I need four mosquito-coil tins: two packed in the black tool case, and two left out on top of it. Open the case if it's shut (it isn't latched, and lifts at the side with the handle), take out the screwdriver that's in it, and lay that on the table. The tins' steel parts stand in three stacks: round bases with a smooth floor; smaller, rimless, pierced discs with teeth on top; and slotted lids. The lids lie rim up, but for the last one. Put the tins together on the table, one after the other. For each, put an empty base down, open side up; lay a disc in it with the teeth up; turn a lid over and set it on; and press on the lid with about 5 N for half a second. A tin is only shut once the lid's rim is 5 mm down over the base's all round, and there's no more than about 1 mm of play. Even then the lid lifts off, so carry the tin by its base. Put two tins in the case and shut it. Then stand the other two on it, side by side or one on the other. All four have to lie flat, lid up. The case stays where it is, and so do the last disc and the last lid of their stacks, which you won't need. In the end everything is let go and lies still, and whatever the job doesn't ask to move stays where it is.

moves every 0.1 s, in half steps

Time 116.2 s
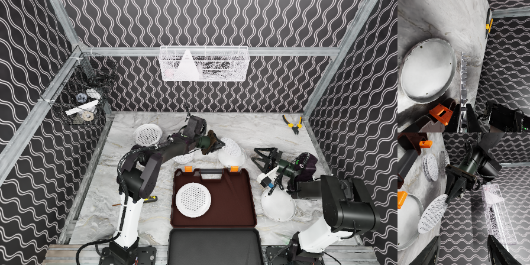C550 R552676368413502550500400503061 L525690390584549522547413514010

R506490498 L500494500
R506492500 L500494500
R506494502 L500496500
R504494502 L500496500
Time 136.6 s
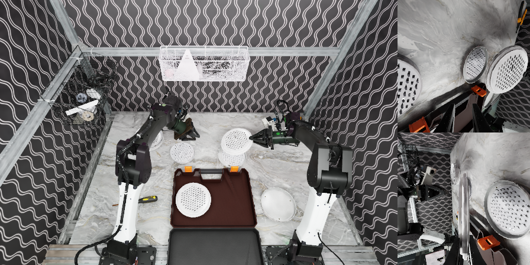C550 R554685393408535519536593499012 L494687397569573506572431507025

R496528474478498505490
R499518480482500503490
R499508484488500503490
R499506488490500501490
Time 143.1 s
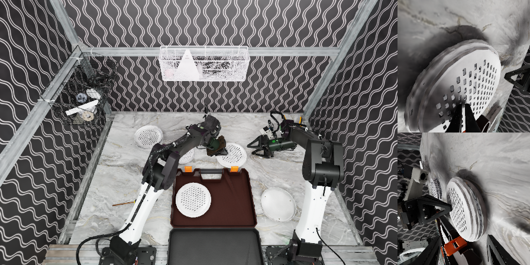C550 R558706393417554514553584492059 L531711392568573503573432508007

R484552497492502502500 L504516508
R480544495492502500500 L510516505
R474536494492502500500 L514518505
R472534494494502500500 L520522503
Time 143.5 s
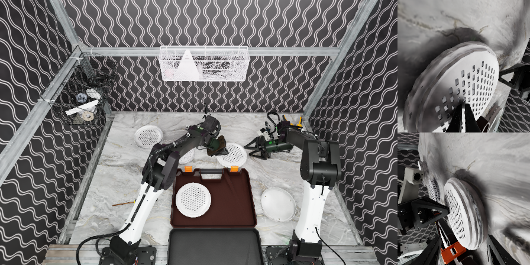C550 R555709394417554514553584491059 L531711393569572504572431507007

R474530494494502500500 L522524507
R476526495 L525526509
R486522499 L529530508
R494520498 L528540504498496504500
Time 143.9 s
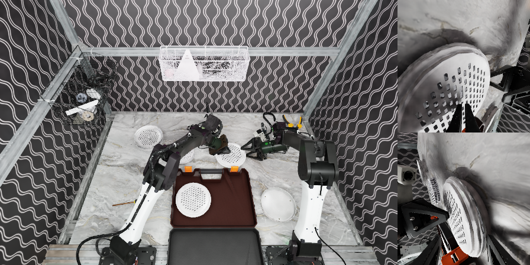C550 R551710393416553513552585490059 L534709393570571505571430506007

R500518496 L520544505496496506500
R502518496 L512542503496496506500
R502518494 L506538504496496506500
R502516496 L502536502496494506500
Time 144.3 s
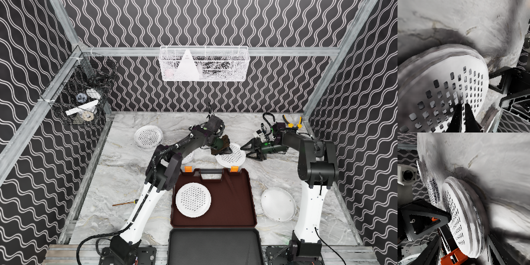C550 R551711393416553513552585489059 L536710393570571505571430505007

R502512498 L500538502496494506500
R502508500 L500538502496494506500
R500508498 L502534502496496504500
R500506498 L502530500
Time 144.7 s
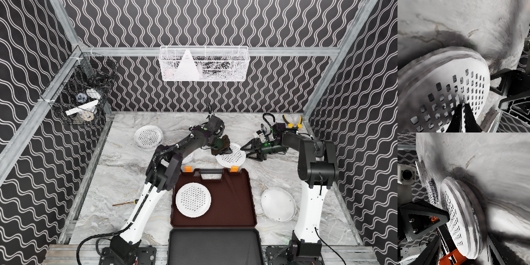C550 R551712393417554514553584489059 L536711394570571506571430506007

R500506498 L500530498496498504500
L498528494496500506500
L496528494494500506500
L494528492494500506500
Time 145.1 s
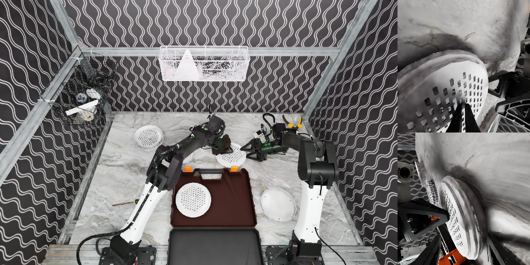C550 R551712393417554514553584489059 L537711395571570507570429506007

L491528490494500506500
L489528489494500506500
L489528489494500506500
L489528489494500506500
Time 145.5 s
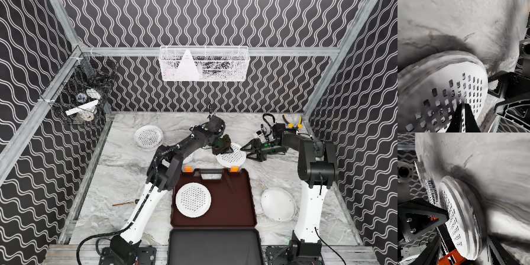C550 R551712393417554514553584489059 L538711395571570507570429506007

L489528489494500506500
L489528489494500506500
R498500500 L495526488494500506500
R496500498 L499526488494500506500
R492500498 L505526488494500506500
R490500499 L509526487494500506500
R490500499 L507526488494500508500
R492500498 L501522488492500506500
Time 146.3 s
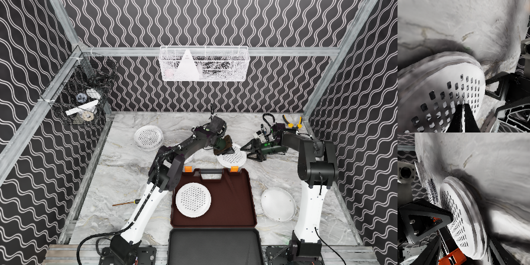C550 R551712393417554514553584488059 L539712395571570507570429505007

R492500498 L495518488492498506500
R492500498 L493518488492498506500
R492500498 L493518488492498506500
R492500498 L493520488494500506500
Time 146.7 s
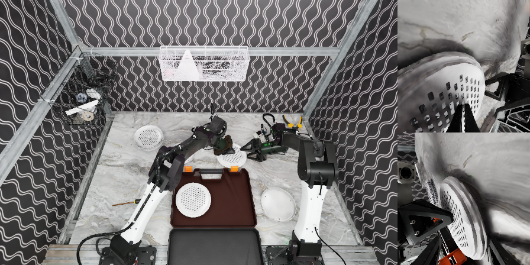C550 R551712393417554514553584487059 L540712395571570507570429506007

R492500498 L493520488494500506500
R492500498 L493518488494500506500
R492500498 L493518488494500506500
R494500498 L493520488494500506500
R494500498 L493518488494500506500
R492500498 L493518488494500506500
R492500498 L493518488494500506500
R492500498 L493518488494500506500
R504498496 L493520488494500506500
R514496495 L493518488494500506500
R522492495502494500500 L485494487494500506500
R528488492502488500500 L477468487494500506500
R530484496500484500507 L459452486493502510512
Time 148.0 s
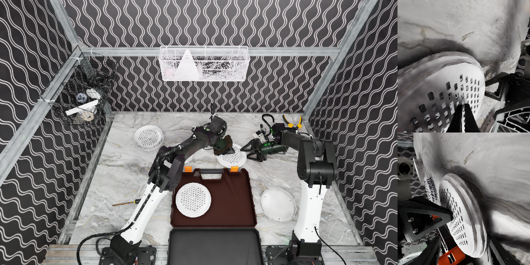C550 R551712392417554510554584490061 L539712395570571507570429506009

R526480498500480502507 L441434487495506512512
R528478498500478502508 L425430486497510514525
R526478492498476502500 L415428489499514512519
R523480487496482504500 L410436495501512512528
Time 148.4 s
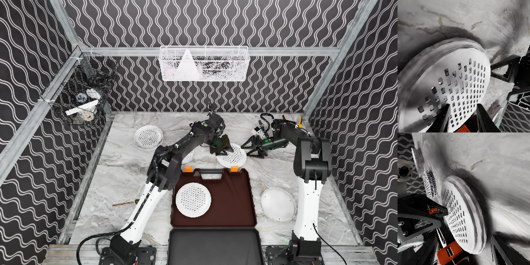C550 R552711395416555503555584498070 L534710392566575501575434505036

R521482483494490504500 L412448499501510514518
R521486481494496504500 L422468499503508516526
R519486491 L428488496503506518517
R520486497 L444490497505502514510
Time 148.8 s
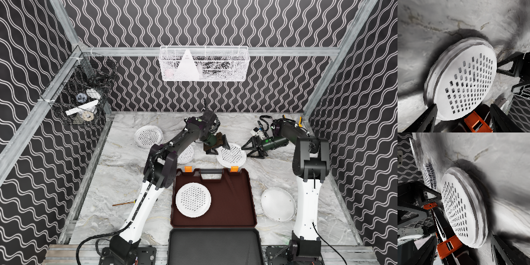C550 R552710392416555497555584500070 L526707393563578498578437500069

R520486501 L450494497501500514500
R518488503 L456492499501496512500
R510492501 L466486500500498508500
R500494500 L482472507
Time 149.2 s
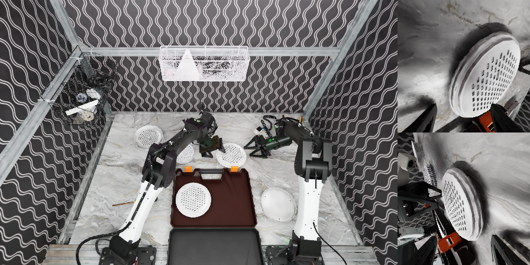C550 R555709393416554498554584499070 L520712391555583496583445503070

R494498498 L491458511508502494500
R496498500 L495458512508500494500
L501458512508500492500
L504458508508500492500
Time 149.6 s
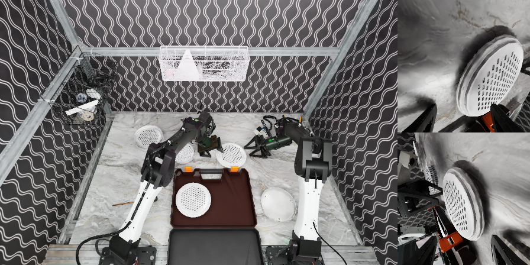C550 R555709393415553498553585499070 L518712392555583496583445503070

L508460504508502494500
L510464501506502494500
L508476502504502494500
L508490500
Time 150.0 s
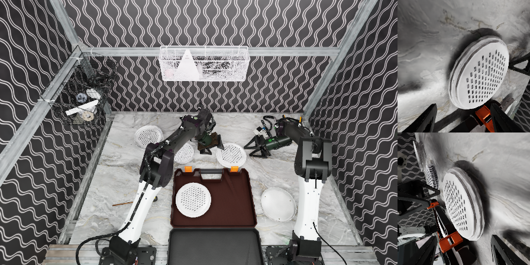C550 R555709393415553498553585499070 L519707392557582499582443501070

L506500500
L504502502
L502502502
L502502502
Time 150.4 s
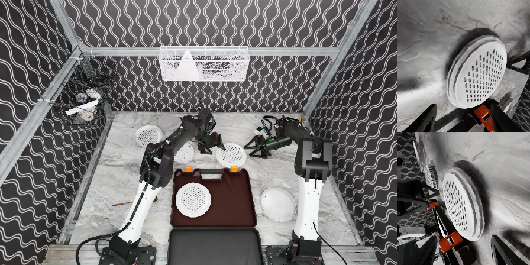C550 R555709393415553498553585499070 L519706392558581498581442501070

L502504500
L502504500
L500506500
L500506500
L500506500
L500506500
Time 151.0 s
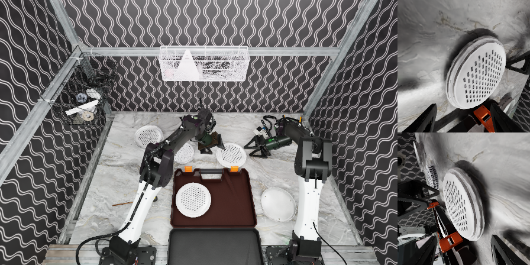C550 R555709393415553498553585499070 L519706393558581499581442501070

L500506498
L500506498
R494504500 L508518502498500502500
R490510499 L516532505498500504500
R490514499 L518538507
R488516497 L516554503496498506500
R488520493 L512566495492498508500
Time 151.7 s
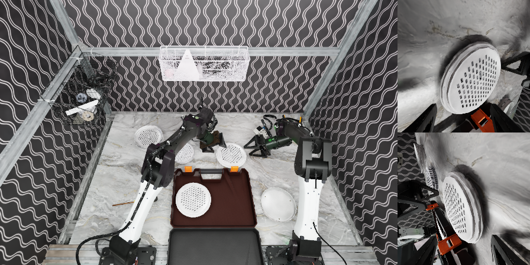C550 R555709394415553500553585500070 L521706394560580501580441498070

R485522491 L508564496492496508500
R485520489 L504554498494496508500
R487516489 L498546500494496508500
R489510489 L496542500494496508500
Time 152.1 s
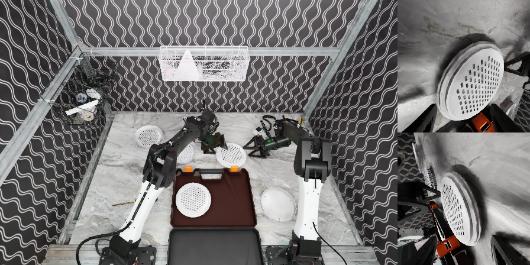C550 R555711394415553500553585500070 L523708394559581500581441498070

R489510489 L494542498494496508500
R489510489 L494540498494496508500
R489510489 L496538498494496508500
R491506490 L496536498494496506500
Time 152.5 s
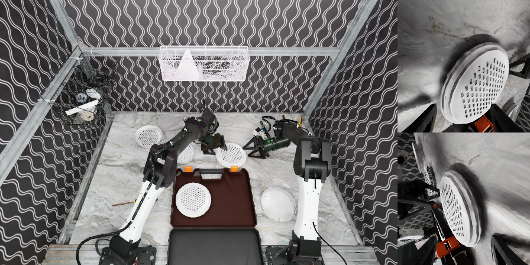C550 R554711393415553500553585499070 L523711394558582500582442500070

R496504494 L498526498494498504500
R498504496 L498510498
R500504496 L498504500
R500504496 L498504496
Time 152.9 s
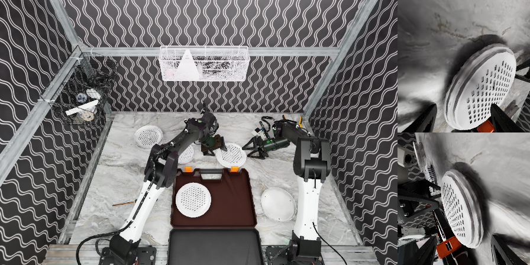C550 R553711393415552499552585499070 L523713394557582499582443501070

R502504498 L498504498
R502504498 L498504498
R502504498 L498504498
R502504498 L498504496
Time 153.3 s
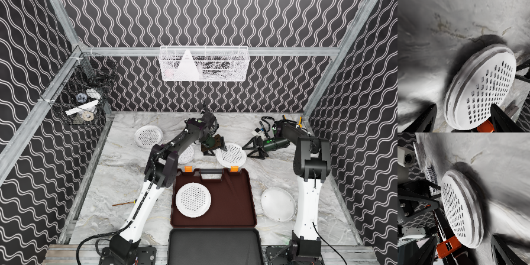C550 R553711393415552499552585499070 L523713394557582499582443501070

R502504498 L498504498
R502504498 L498504496
R502504498 L498504498
R502504498 L498504498
R502504498 L498504498
L498504498
L498504498
L498504498
L498504498
L498504498
R492502498 L500504498
R482500497 L498504498
R472500498500500500500 L500504496
R466500500 L500504498
R464498502500500502500 L500504496
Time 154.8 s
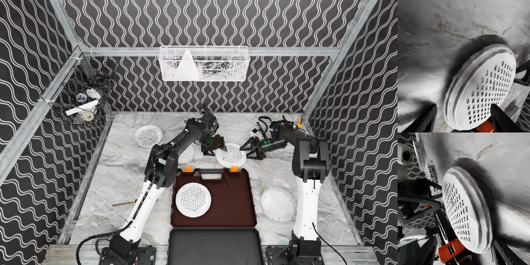C550 R550711392414552498552586498070 L523713394557582499582443501070

R468498506 L498504498
R468496506502502504500 L498504498
R468496506 L498504498
R470496506 L500504496
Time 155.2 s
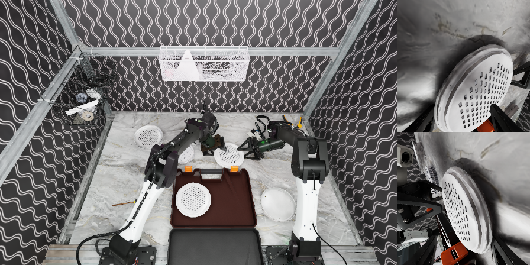C550 R547711392415552499552585495070 L523713394557582499582443501070

R472496506504498504500 L500504498
R472498506506496504500 L500504498
R472496506508494506500 L500504498
R472496504508494506500 L500504498
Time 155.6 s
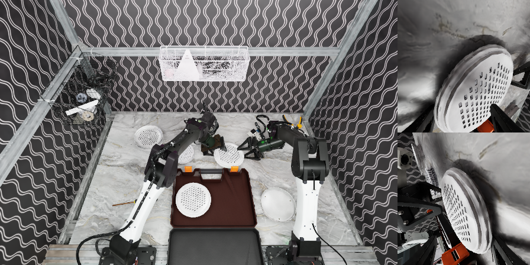C550 R547711392415553499552585493070 L523713394557582499582443501070

R474496504508494506500 L500504498
R474496504508494506500
R474496504508494506500
R472496504508494506500 L498502498500500494500
R468496504508494506500 L498500498499500486500
R466496504508494506500 L496498496501500480500
R464496504508494506500 L498498496501500476500
R464496502508492506500 L498498496501500476500
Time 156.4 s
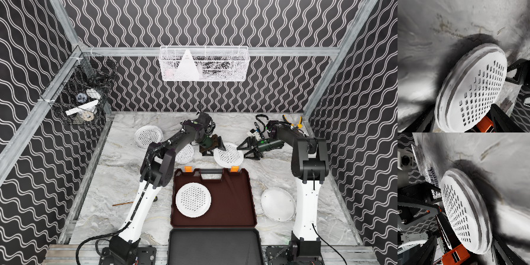C550 R546711392415553500553585493070 L522712394565576499576435501070

R464496502508492506500 L498496498501500476500
R464496500506494506500 L500496496501500476500
R466496500506494506500 L500496498501498476500
R470496502504496506500 L500496498501498476500
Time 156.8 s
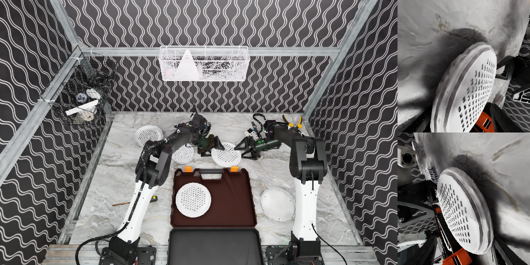C550 R543711392415553499553585496070 L520711394575566499566425501070

R476496501502498506500 L500496498501498478500
R480496501502498506500 L502496498501498478500
R482496501 L502496498501498478500
R484498501 L502496498501498486500
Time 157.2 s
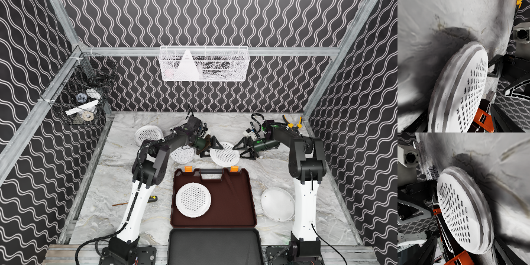C550 R541711392414552499552586496070 L520711394583556498556417502070

R486496501 L504498496502498492500
R488496501 L506500496
R490498501 L506500496
R490498501 L504500496
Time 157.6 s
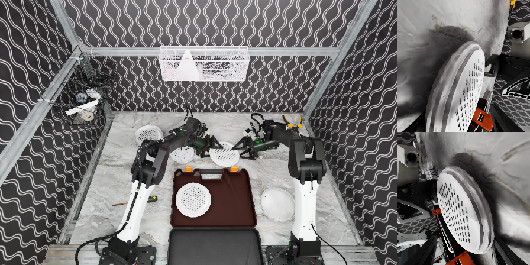C550 R541711393414551499551586496070 L520710395585553498553415502070

R490496501 L502500496
R490498501 L502500496
R490498501 L502500496
R508488500 L498486496502498494483
R528480500 L494470496501498482483
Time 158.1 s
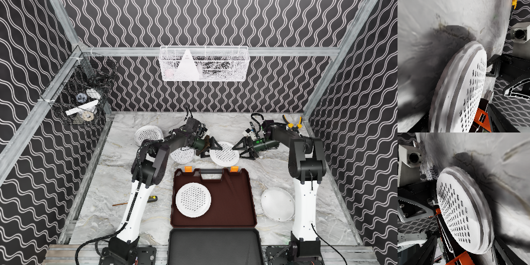C550 R541711392414552499552586497070 L519712394585553498553415503058

R556456501504498502500 L490452499502498472472
R582434505504498500500 L490430501504498464481
R596426498516504497500 L496424500506500470490
R597430482526510492500 L502416508513500477500
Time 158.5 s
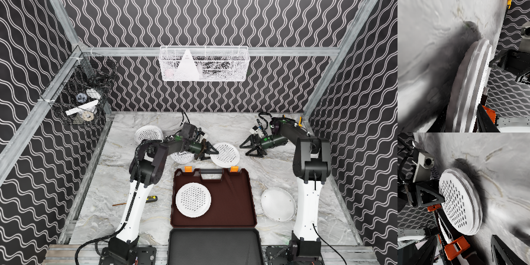C550 R550707393417555499555583498070 L518714392589545497545411508035

R577450451533512484494 L505418512515500483500
R563444450547514475494 L507418514515502485500
R559444454564514462490 L505418512517502487476
R570452460569516454494 L507418512517502487476
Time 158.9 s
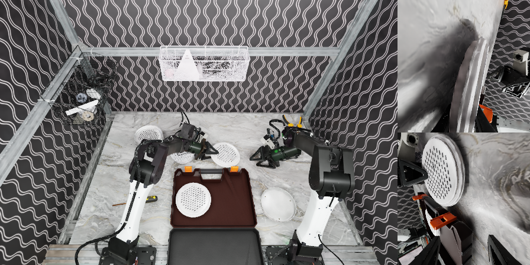C550 R561706374427568509568573501060 L518711392591541497541409507026

R589464447564518438489 L505424512517500489483
R607470440560518426492 L501456510510498497487
R618472423543512417487 L494458506504498502490
R625474410529508412492 L492438506504500506490
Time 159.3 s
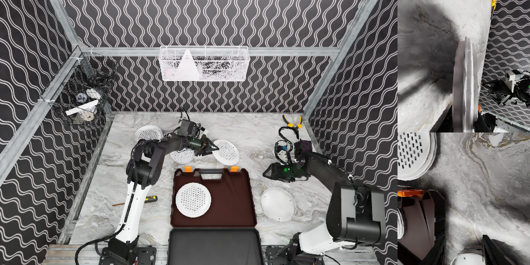C550 R574704357458586528590542509045 L518705392591540498540409506021

R626480396507502417487 L501398512506500504490
R627490372486500425491 L509360519512500501490
R609494379473496444491 L524330525514500499490
R588494391468494460495 L533322522512498499490
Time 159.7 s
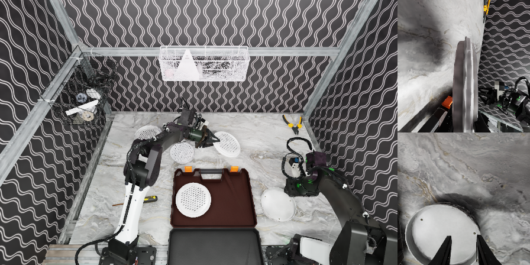C550 R590703340490596526599509506033 L519692395591542500542410505021

R552492431477492477500 L540328504506494500490
R524490465489492489500 L543342481500490500490
R508484492500494498500 L543378441496482502490
R502482504506496502500 L539398420498474502490
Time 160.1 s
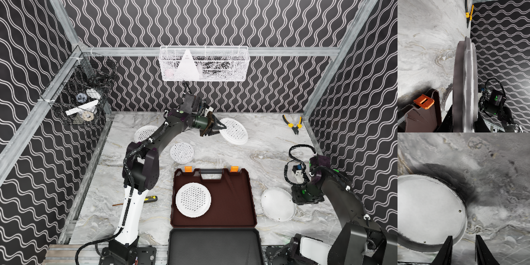C550 R596704331499599512600500508030 L524669393590544506543410507021

R501482510508498504500 L528428402500466500490
R501482512510498503500 L524442406506460498490
R501482514510500503500 L522456407512454495490
R499484514508500504500 L524462406514450495490
